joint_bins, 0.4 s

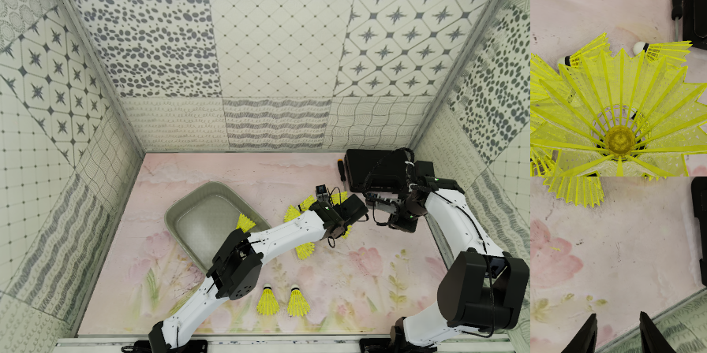R joints -9 90 74 -60 -3 -73, 329 -350 131, 23 0 -97, 88 -44 21, 38. L joints -60 140 129 -53 -28 -62, 357 -148 91, 59 -11 -80, 9 -98 20, 25. Camera -104 49 878, 64 0 -77, -1 -100 0

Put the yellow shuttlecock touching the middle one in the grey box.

128 128 128 128 128 128 103 128 129 131 125 128 128 39
